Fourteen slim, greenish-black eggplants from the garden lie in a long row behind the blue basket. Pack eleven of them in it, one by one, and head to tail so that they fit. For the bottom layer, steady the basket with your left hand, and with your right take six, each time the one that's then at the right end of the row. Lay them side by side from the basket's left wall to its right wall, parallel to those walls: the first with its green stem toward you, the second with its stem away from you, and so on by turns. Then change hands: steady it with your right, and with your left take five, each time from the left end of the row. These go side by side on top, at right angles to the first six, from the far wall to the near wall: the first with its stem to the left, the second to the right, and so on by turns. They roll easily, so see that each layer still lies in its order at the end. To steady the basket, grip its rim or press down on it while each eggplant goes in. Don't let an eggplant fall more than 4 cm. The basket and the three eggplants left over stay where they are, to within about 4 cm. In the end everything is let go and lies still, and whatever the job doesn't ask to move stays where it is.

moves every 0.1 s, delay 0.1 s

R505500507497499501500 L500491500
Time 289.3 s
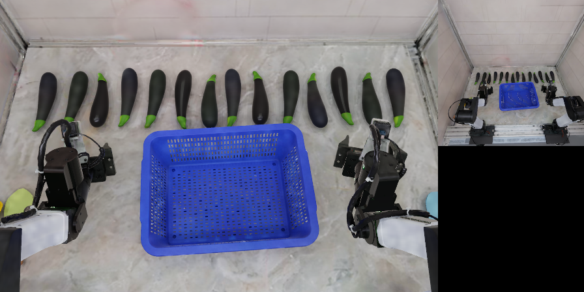C564 R587697350527537589404512524093 L422703348486551585401494487093

R510500514494499502500 L501483500
R522499531487497505495 L508462499496500497495
R528499544482495507495 L514440500495500494495
R534505553474492509490 L532437494483502486490
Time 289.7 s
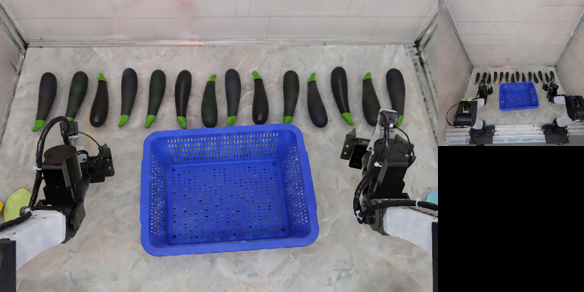C564 R595694359526543587404509525089 L423695348487553584401495487089

R533515552467489510490 L547454482470503479490
R531523549462487511490 L559491469455507474490
R529528543460486512491 L565519456445509472490
R525530535459486511490 L563537451443511473490
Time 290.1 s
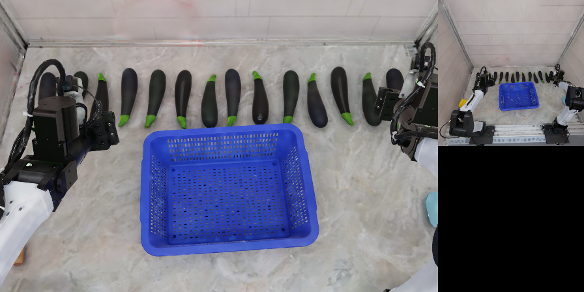C564 R611691384518563575402507518074 L439676351506570571401514494074

R522530527460486511492 L561537450445512475490
R512530511465488510494 L548528456458510480490
R504529497470490509500 L536519465470508484490
R494527482476492507500 L521510474482504489490
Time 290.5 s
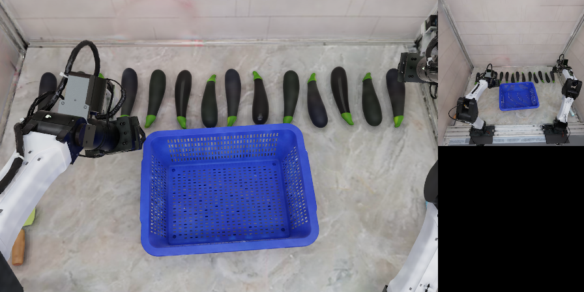C564 R622694399508581558400504508065 L455687341528590532405531495059

R491521479482495506500 L512502484489502493491
R490516480487496504500 L508497491495501496495
R492511487492497503500 L506495495497500497500
R494508493496497502500 L505496496497500498500
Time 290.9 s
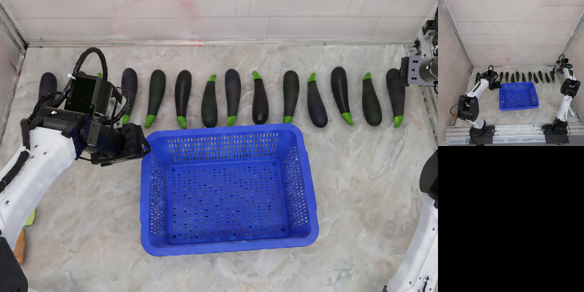C564 R621697395504588547400502505065 L457688338532591525406535494051

R495507496497498502500 L504496497498500498500
R496507497498498502500 L503497498
R497506498 L502499498
R498504499
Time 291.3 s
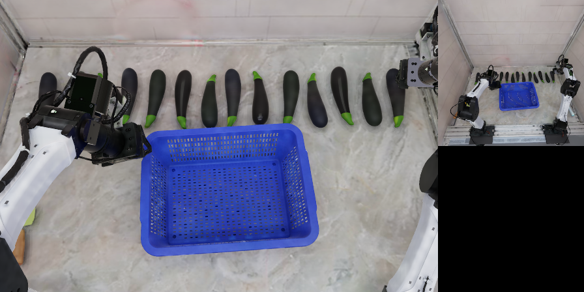C564 R620699394502589545400500504065 L458688337534591524407536494051

hold
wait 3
R500510503499500500500 L502505503
R500519506498500500500 L505511504
R500535508497500500500 L508521507
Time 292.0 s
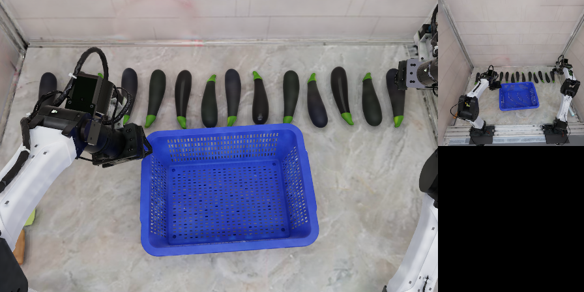C564 R620700394501590544400500503065 L458688337534591523407537494051

R500545509 L511529508
R500537508 L509531506
R500527507 L506527505
R500512508503500498500 L502517505
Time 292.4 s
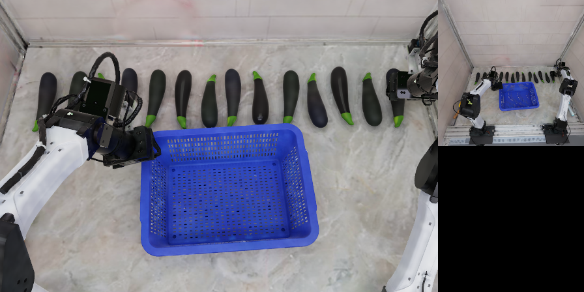C564 R620715394499592540400498503065 L463695338535591522407537494051

R500502509503500498500 L499510504
R499499508502500498495 L497508502501499501495
R499499506501501498495 L496509499500499502495
R499498505502501498490 L496510498499499502490
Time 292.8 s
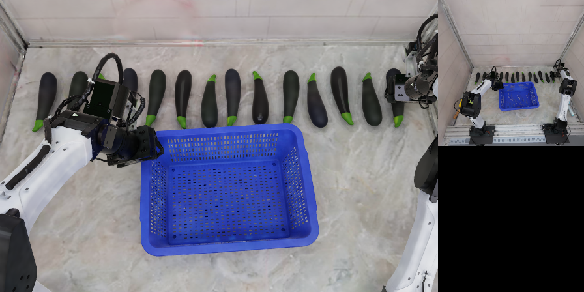C564 R620717394500591541400498503060 L463695340536590524408538495046

R500496505502501498490 L496510498499499502490
R500495505502501498490 L496508498499499502490
R501496502501501499490 L497505499499499501490
R502496501501501499490 L498502500500500501490
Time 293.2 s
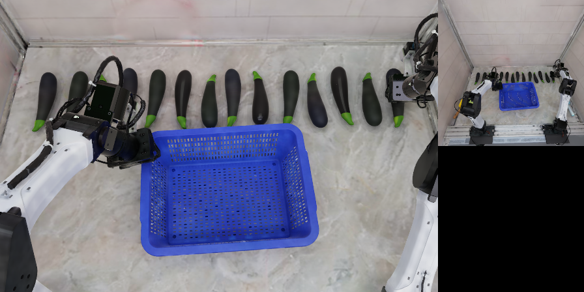C564 R619717396501591541400499502048 L463697339535591523407537494033

R502497501501501500490 L499501501500500500490
R501497501501501500490 L499501500500500500490
R501497501500501500490 L500501500500500500490
R501497500500500500490 L500500499500500500490
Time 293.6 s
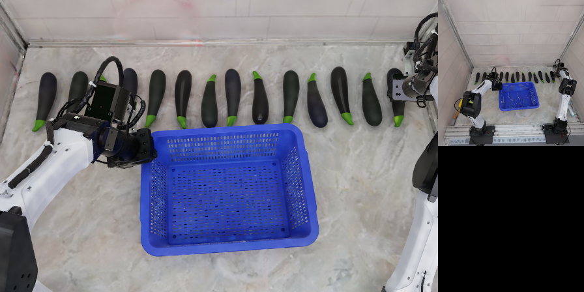C564 R620717396501591542400500503038 L462698339534591524407537494016

R500497500500500500490 L500500500500500500492
R500499499500500500495 L500499500500500500494
R500499499500500500495 L500499500500500500495
R500499499500500500495 L500499500500500500495
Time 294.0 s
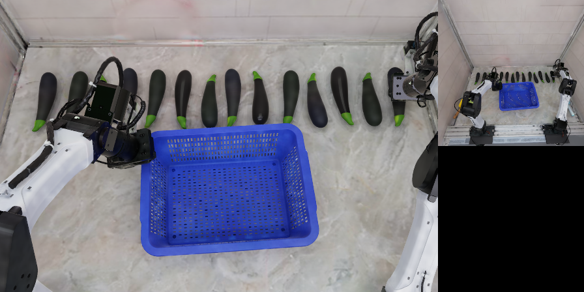C564 R620716396502591542400500503038 L462698339534591524407537494013

R500492499500500500505 L500500500500500500505
R500486499
R500466499501500500500
R500448500504500500500
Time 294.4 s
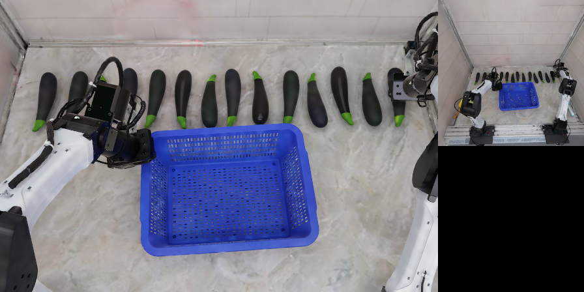C564 R620715396501591541400500503038 L462698339534591524407537494013

R493430496506500500500
R486417490507499500500
R467414481504499500500
R449420475500498500500
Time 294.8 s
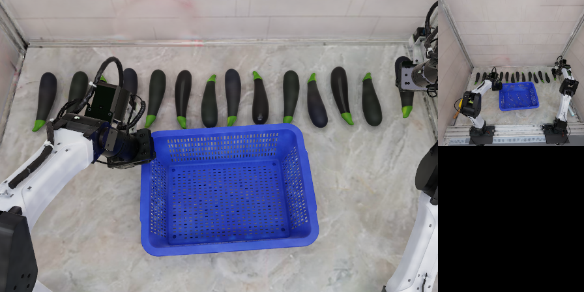C564 R618696394502589545400500504038 L462698339534591524407537494013

R432440468497498501500
R425461461495498501500
R426479455494500501500
R431486456496501501500
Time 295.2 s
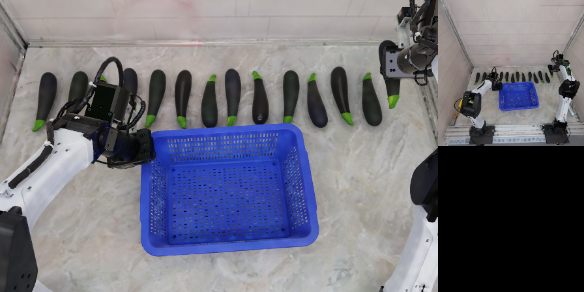C564 R593680384499591542400499498038 L462698339534591524407537494013

R434488460
R435488464502503500500
R434489466504503500500
R433490468505503500500
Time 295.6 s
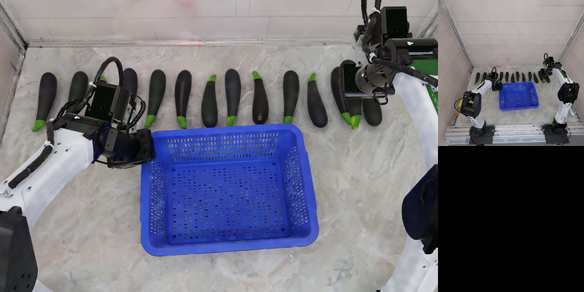C564 R568679370497592538400499495038 L462698339534591524407537494013

R434491468504504500500
R435492468504504500500
R436493467504505500500
R437494465503505500500
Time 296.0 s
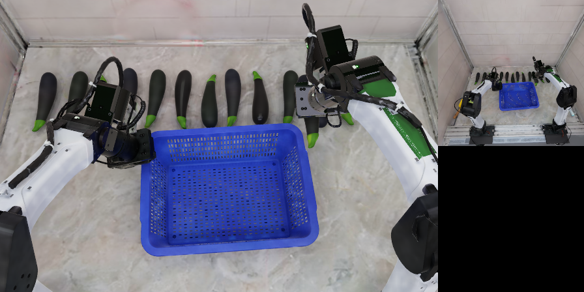C564 R543679359496592539400499492038 L462698339534591524407537494013

R437494465503505501500
R438495464502505500500
R439498464502506500500
R438500466502506499500
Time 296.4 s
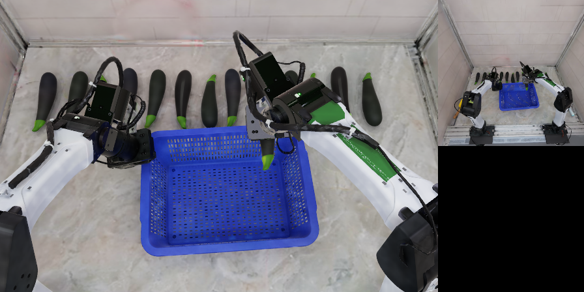C564 R519677346494591541401498490038 L462698339534591524407537494013

R437510468501506499500
R439519468500506498500
R442528468499506497500
R444533470500505497500
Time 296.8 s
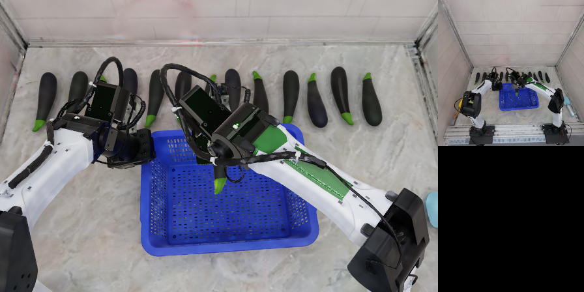C564 R495681334493591541401497489038 L462698339534591524407537494013

R456544477501505497500
R467554484501505497500
R484550495502505498500
R495544503503505498500
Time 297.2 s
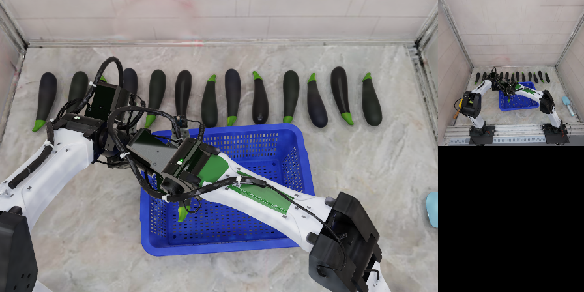C564 R480695325494592539401498490038 L462698339534591524407537494013

R501527506503504499500
R501514507504503499500
R501507506503502499500
R503507505503501498500
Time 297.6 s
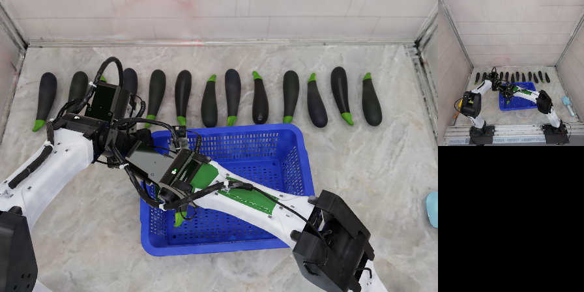C564 R480700326494591540400497492038 L462698339534591524407537494013

R505508503502501497500
R506508503502501496500
R506507502501501496500
R504506501
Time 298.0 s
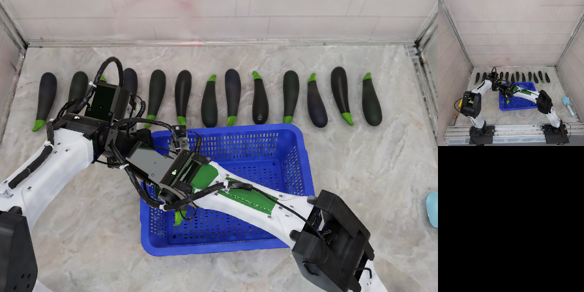C564 R480700327495591542400498493038 L462698339534591524407537494013

R503505500
R502503499
hold
hold
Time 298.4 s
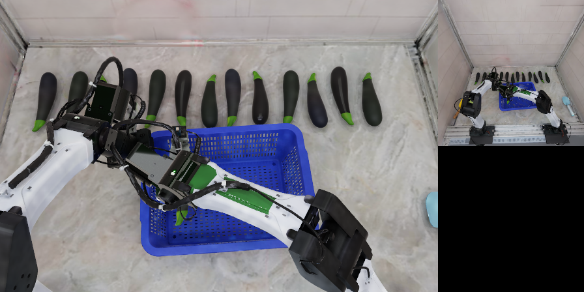C564 R480701327497590542400499493038 L462698339534591524407537494013

hold
R499509499
R496517499
R493528499
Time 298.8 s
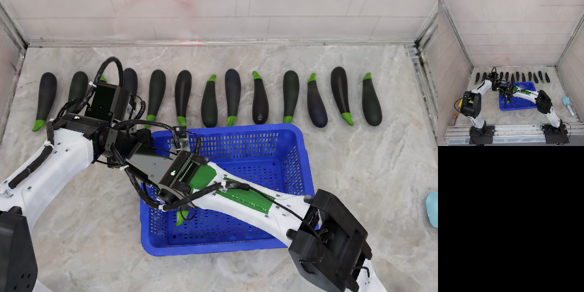C564 R481703327498591542400500494038 L462698339534591524407537494013

R489534500
R487529500
R487521501501500503500
R489508502502500504500
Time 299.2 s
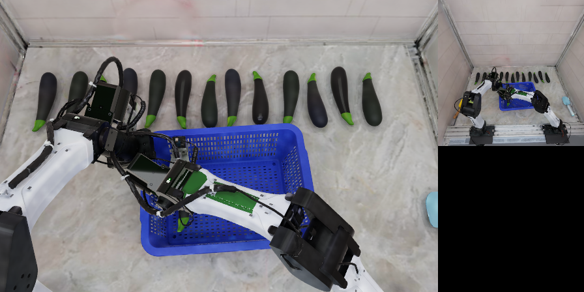C564 R480714326500592540400503494038 L462698339534591524407537494013

R491500503502500504500
R493497502502500504500
R494497501501500503500
R495497501
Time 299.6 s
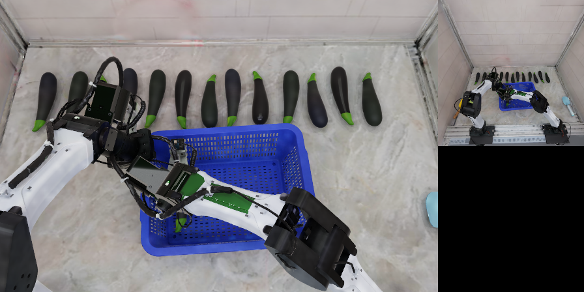C564 R479715326499591541400501494038 L462698339534591524407537494013

R495496501
R497496501501499502514
R498497501501499502508
R500491500
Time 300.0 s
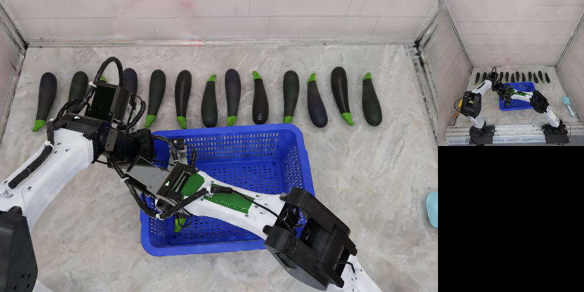C564 R478716327498591542400500494048 L462698339534591524407537494013

R501484499
R502474500
R503466500
R506447502
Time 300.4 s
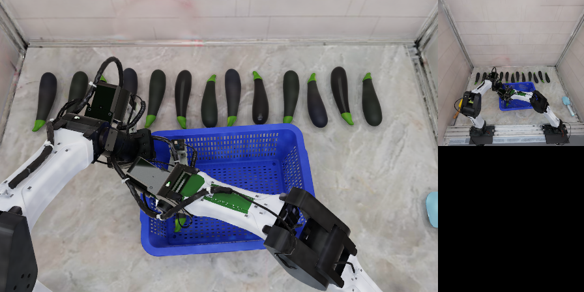C564 R479716326499591541400502494046 L462698339534591524407537494013

R508429505502499503500
R527421514502500503500
R546421522
R568438531
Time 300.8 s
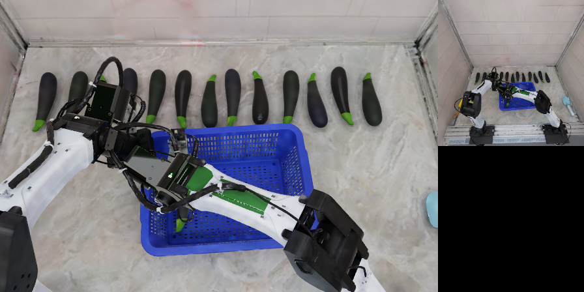C564 R483697329496590543400498494046 L462698339534591524407537494013

R579456533499500499500
R580475531497498498505
R574483529497496499505
R570485530498495501505
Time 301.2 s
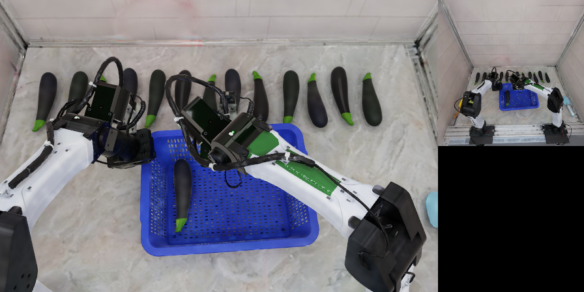C564 R511688341502591542400502502050 L462698339534591524407537494013

R567485532500494502500
R566484534501494503500
R566486536502494503500
R565487536502493503505
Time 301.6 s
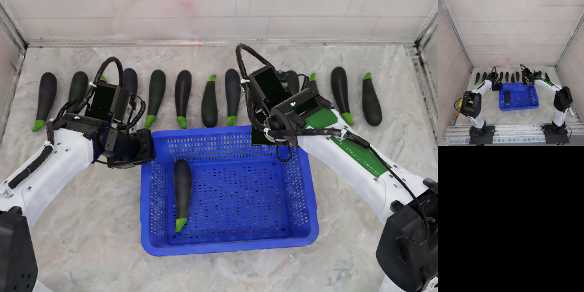C564 R536686353505591540400503505052 L462698339534591524407537494013

R564488535502493503505
R564489535502493503500
R563489537502493503500
R562491541503492503500
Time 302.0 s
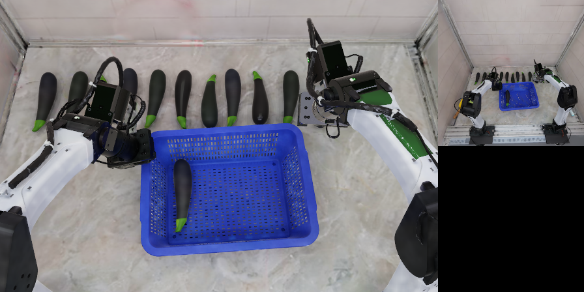C564 R558686362506592539400503507056 L462698339534591524407537494013

R562498542502492503500
R563507539501492503506
R562510538501493503506
R556518535501493503505
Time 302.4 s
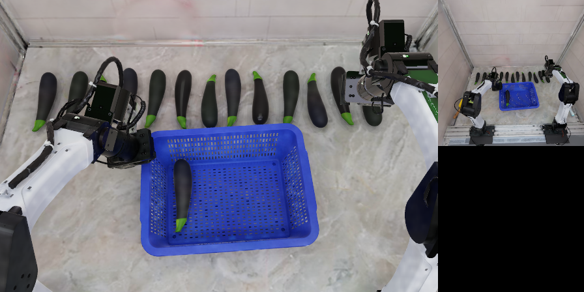C564 R586688377506591540400503509062 L462698339534591524407537494013

R550524532501493503500
R531526522501492503500
R515525516502493503500
R499511511504493503500
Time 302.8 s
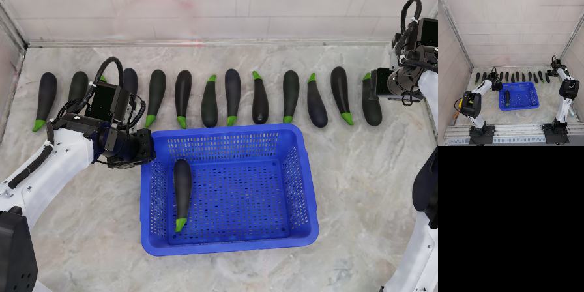C564 R602698383506593537400503509063 L462698339534591524407537494013

R494501510505493503500
R494499507504495503500
R494498506503495503500
R495499504502496503500
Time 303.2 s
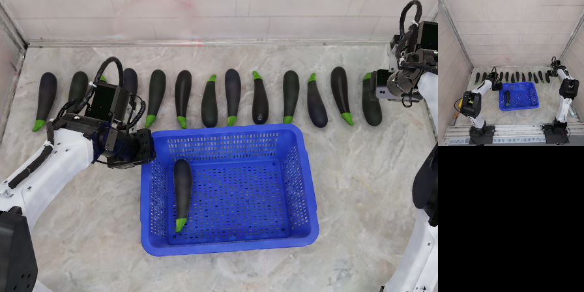C564 R602699384505592540400503507063 L462698339534591524407537494013

R495499503502496503500
R495499503501497502500
R497500501
hold
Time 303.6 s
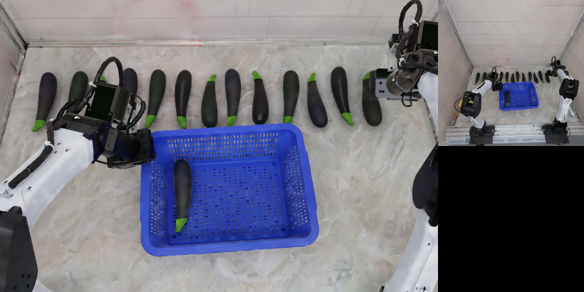C564 R601698385502591541400501504063 L462698339534591524407537494013

hold
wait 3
R501510503
R501519505
R501537507
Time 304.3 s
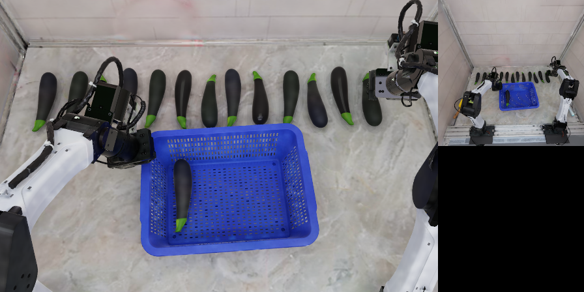C564 R601699386502591542400500503063 L462698339534591524407537494013

R501551506
R500548504
R500536505
R501515507503500500500
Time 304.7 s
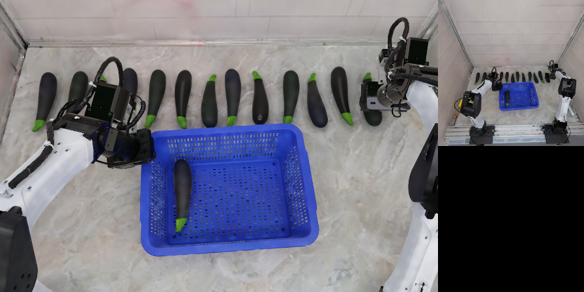C564 R601716385501593538400500503063 L462698339534591524407537494013

R501501509504500500500
R500497507503500500495
R500499503502500500495
R500499502501500500490
